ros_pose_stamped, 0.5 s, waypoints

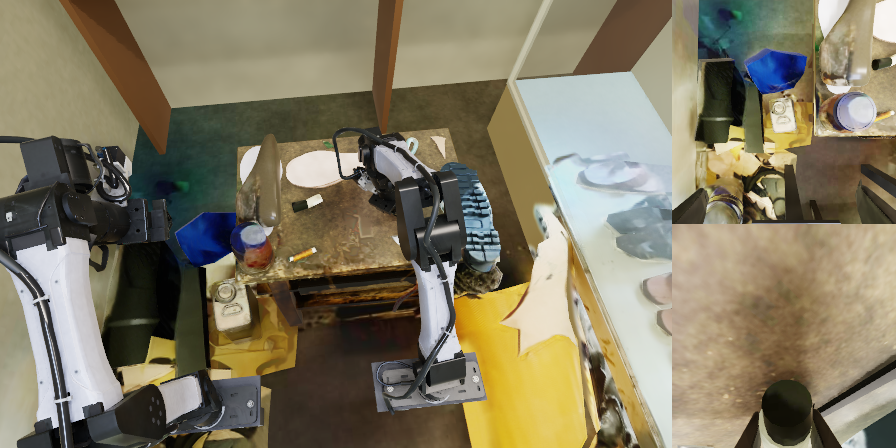R 419 -233 19, 0 -33 -94, 71 -66 23, 29. L 270 269 309, 45 -1 -89, 0 -100 1, 92. Camera -83 -43 896, 47 -3 -88, -10 -99 -2
right_pose: {position: {x: 0.4189, y: -0.2328, z: 0.0190}, orientation: {x: 0.910, y: 0.380, z: -0.066, w: 0.155}}
right_gripper: {position: 0.0290}
left_pose: {position: {x: 0.2696, y: 0.2695, z: 0.3088}, orientation: {x: 0.972, y: -0.002, z: 0.234, w: 0.003}}
left_gripper: {position: 0.0918}

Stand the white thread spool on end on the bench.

right_pose: {position: {x: 0.4202, y: -0.2289, z: 0.0964}, orientation: {x: 0.921, y: 0.373, z: 0.040, w: 0.105}}
right_gripper: {position: 0.0238}
left_pose: {position: {x: 0.2696, y: 0.2695, z: 0.3089}, orientation: {x: 0.972, y: -0.002, z: 0.234, w: 0.003}}
